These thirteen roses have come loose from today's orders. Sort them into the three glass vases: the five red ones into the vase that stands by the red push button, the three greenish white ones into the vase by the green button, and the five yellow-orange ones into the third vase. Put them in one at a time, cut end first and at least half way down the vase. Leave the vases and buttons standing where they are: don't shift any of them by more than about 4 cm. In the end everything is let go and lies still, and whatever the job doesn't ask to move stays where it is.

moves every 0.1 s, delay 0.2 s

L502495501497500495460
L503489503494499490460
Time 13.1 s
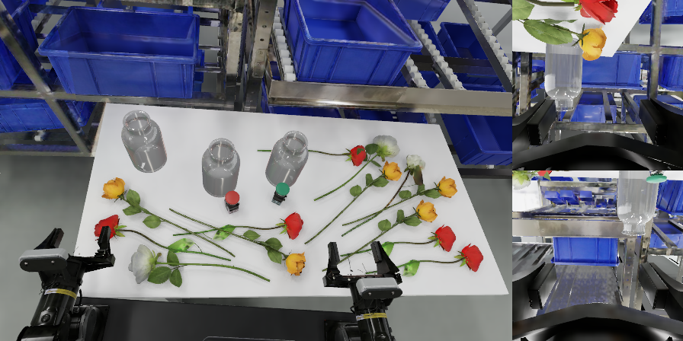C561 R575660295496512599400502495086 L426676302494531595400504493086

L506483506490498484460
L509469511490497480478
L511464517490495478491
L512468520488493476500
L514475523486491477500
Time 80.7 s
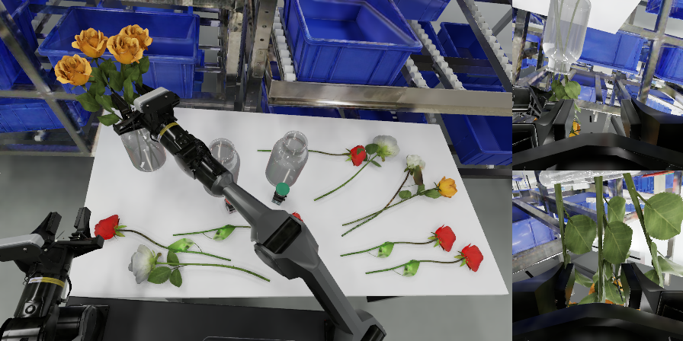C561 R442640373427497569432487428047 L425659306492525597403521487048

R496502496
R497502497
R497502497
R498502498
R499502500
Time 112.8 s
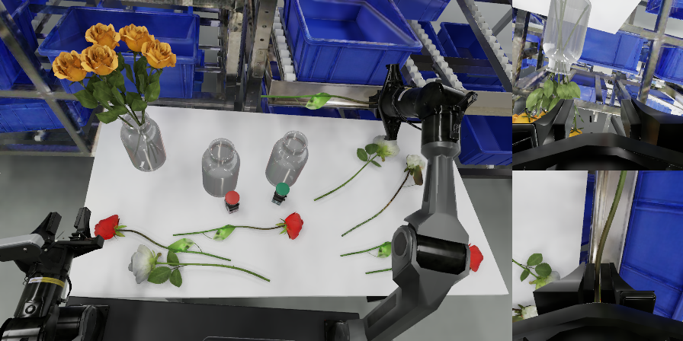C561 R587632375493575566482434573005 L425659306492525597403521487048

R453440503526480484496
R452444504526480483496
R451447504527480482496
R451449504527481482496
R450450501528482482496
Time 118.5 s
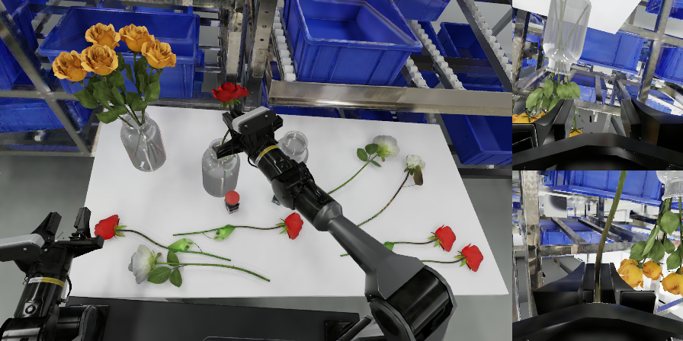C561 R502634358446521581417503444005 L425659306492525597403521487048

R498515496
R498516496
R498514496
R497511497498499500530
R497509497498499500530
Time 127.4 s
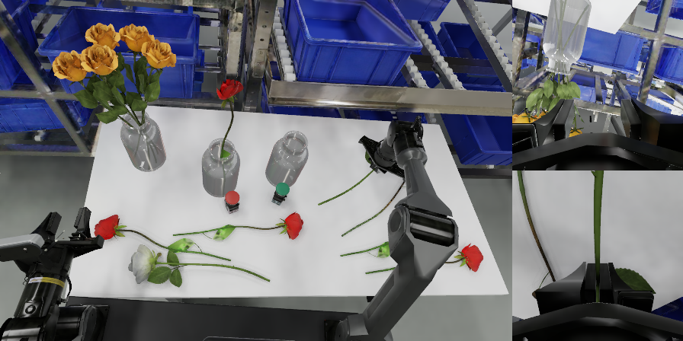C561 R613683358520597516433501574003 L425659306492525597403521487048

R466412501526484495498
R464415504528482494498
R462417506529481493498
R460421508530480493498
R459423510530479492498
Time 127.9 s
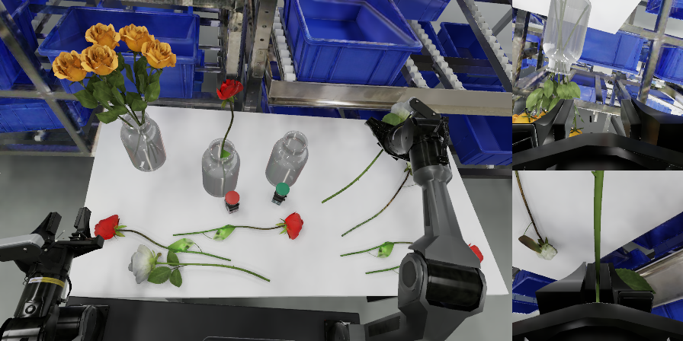C561 R601649357521584549420486558003 L425659306492525597403521487048

R457425512531479492498
R455427513531479492498
R452429514532479491498
R450431514532479491498
R447434514533479491498
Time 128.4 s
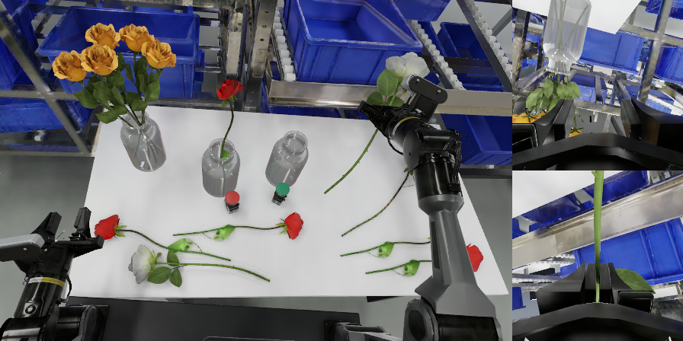C561 R586623360512559580405483527003 L425659306492525597403521487048

R445435513533480491498
R443441512533481491498
R442444510533482491498
R444455510530484491498
R447465510527485492498
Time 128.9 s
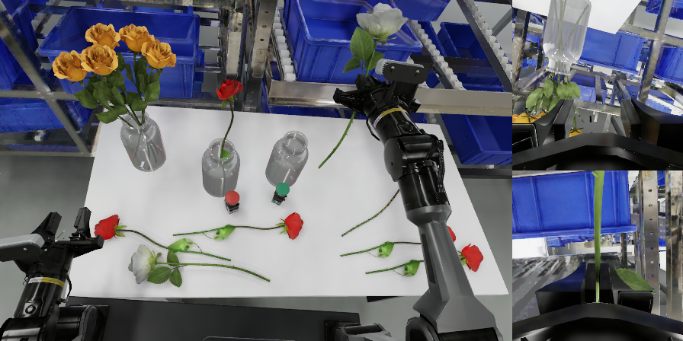C561 R566605366495527596400495496003 L425659306492525597403521487048

R452478511522487494498
R456487511519489495498
R470487507514493498498
R482484503511496501498
R491480500508499504498
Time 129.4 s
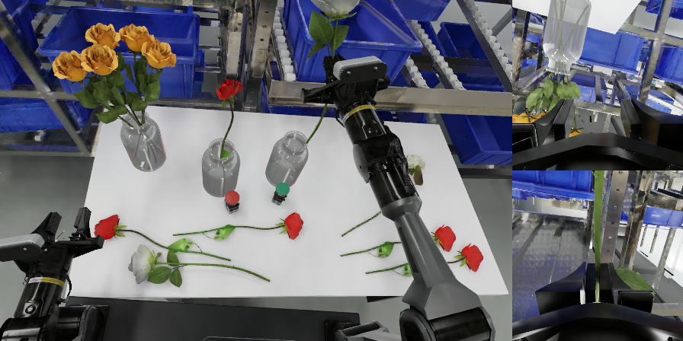C561 R548601371479506597404515478003 L425659306492525597403521487048

R494478499508499506498
R495478500507499506498
R496478500507499506498
R497480500506500505498
R498485499505500504498
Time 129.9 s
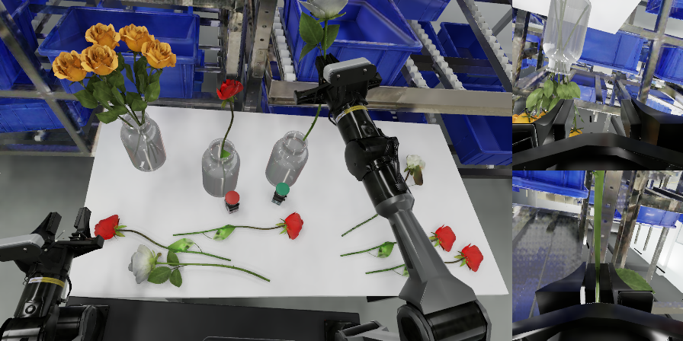C561 R546601371477504597404517476003 L425659306492525597403521487048

R499491499503500502498
R500496500
hold
hold
hold
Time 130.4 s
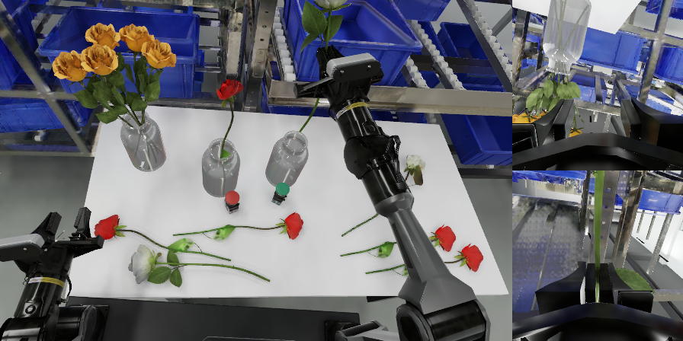C561 R545596371476498597404514477003 L425659306492525597403521487048

R499502500
R499502500
hold
hold
hold
hold
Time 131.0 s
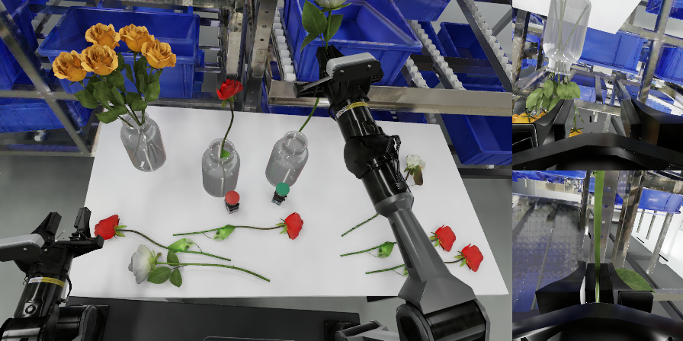C561 R545596371476497597404514477003 L425659306492525597403521487048

R501508499501500500498
R502514498501500501498
R502522498
R501524497
R499524497
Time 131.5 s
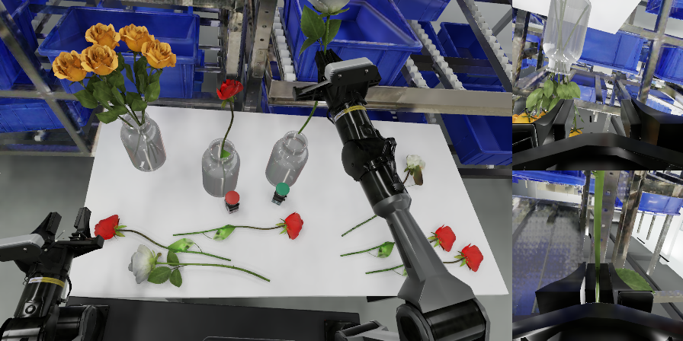C561 R545600371476498597404514477003 L425659306492525597403521487048

R498525497
R495529498502499501498
R493534499500498501498
R493540500
R493543499499498501498
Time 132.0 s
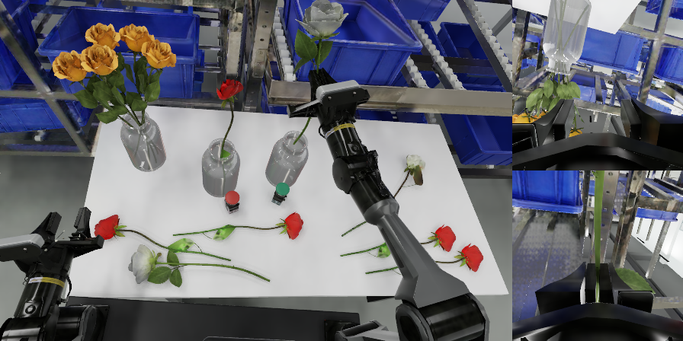C561 R545612371476497597404513477003 L425659306492525597403521487048

R494535498499498501498
R496534497
R497535495499498501498
R498532495
R499534494499499501498
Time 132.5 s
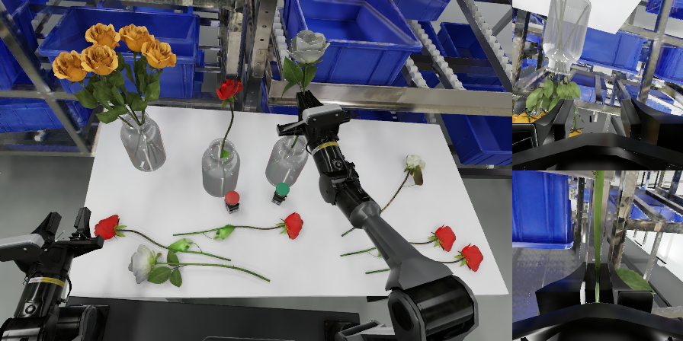C561 R542628370474500597404511474003 L425659306492525597403521487048

R500533493
R501531493500499501498
R502526493
R502520494500499501498
R501516495
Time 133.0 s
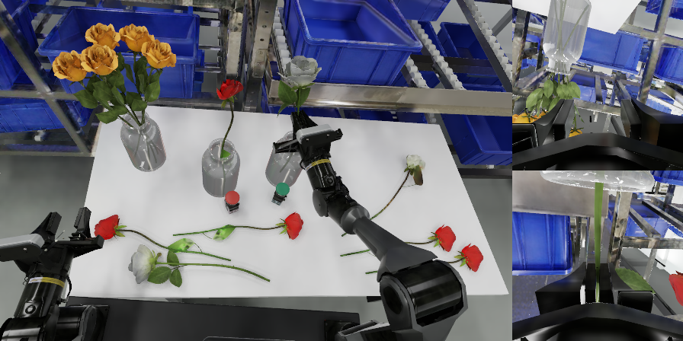C561 R543643368474502596404510474003 L425659306492525597403521487048

R501514496500499501498
R501510496
R502508496
R502507496500500500498
R502509496
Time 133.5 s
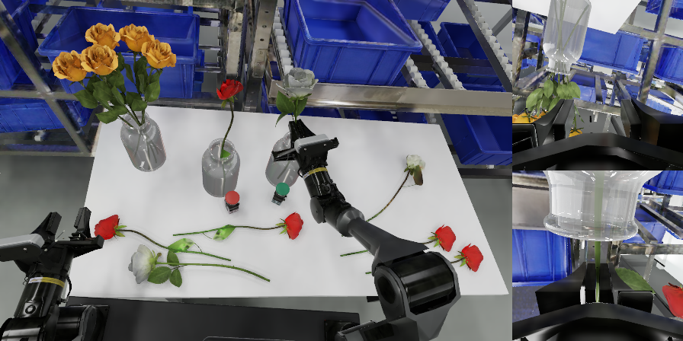C561 R543649367473502596404509473003 L425659306492525597403521487048

R502510497
R502509497499500500498
R502506497499500500532
R502503497500500501532
R502502497500500501521
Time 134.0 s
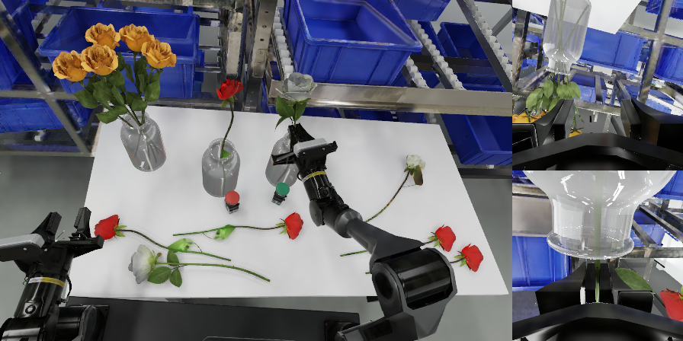C561 R543652366473503596404509473008 L425659306492525597403521487048

R501502498
R501502498
R501502498
R501502498
hold
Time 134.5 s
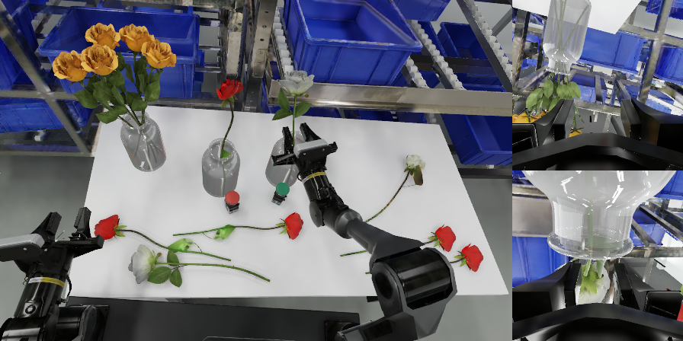C561 R543652366473503596404509473033 L425659306492525597403521487048

hold
hold
hold
R505499486
R510499471499500499500
R522495460498502500500
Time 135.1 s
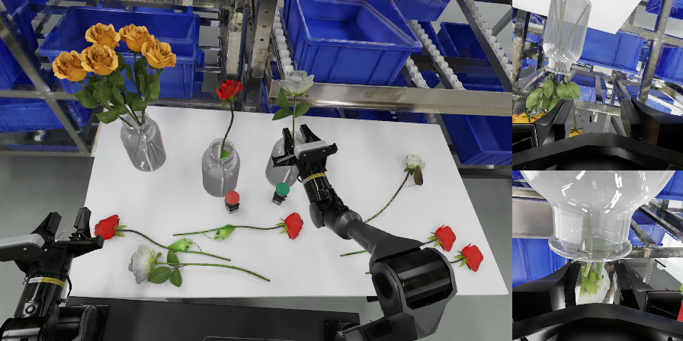C561 R543653365473503596404508473033 L425659306492525597403521487048

R531490457497504500500
R544490492493510501500
R553493526488515502500
R559503549483517502500
R560508555481517502500
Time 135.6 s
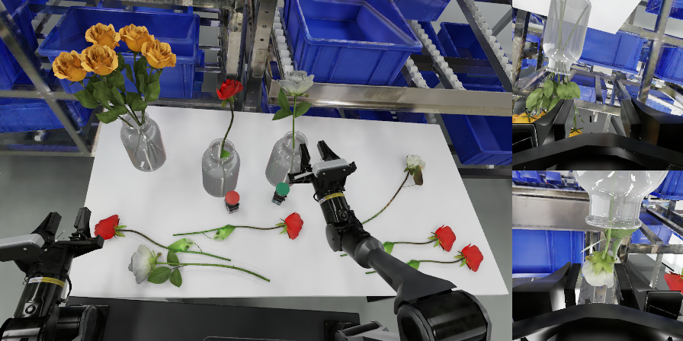C561 R555650354480507598402506480033 L425659306492525597403521487048

R563522552477517502500
R564531546475516502500
R567538537473516503500
R569541530473516504500
R571543519472516505500
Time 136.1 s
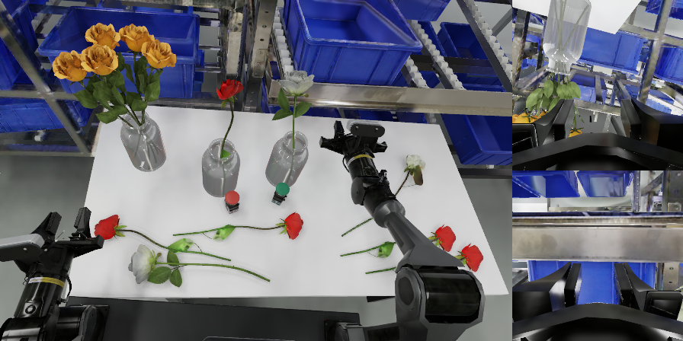C561 R582655374504533594400500504033 L425659306492525597403521487048

R571544511471515505500
R570544500471516506500
R569544492470516507500
R567543481470516508500
R565542473470515509500
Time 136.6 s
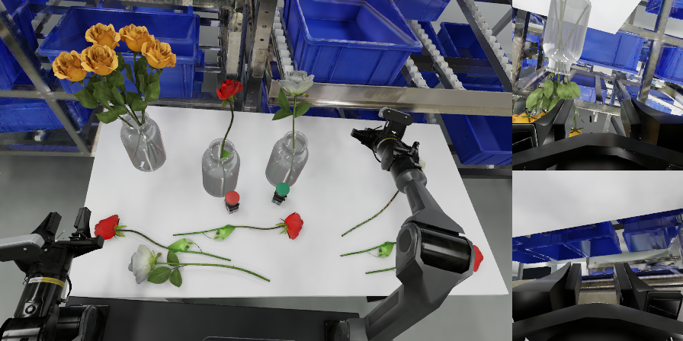C561 R612674380519566572404497528033 L425659306492525597403521487048

R558538465471515510500
R552534460472514511500
R541528459475513511500
R534522458477511510500
R524515462481509509500
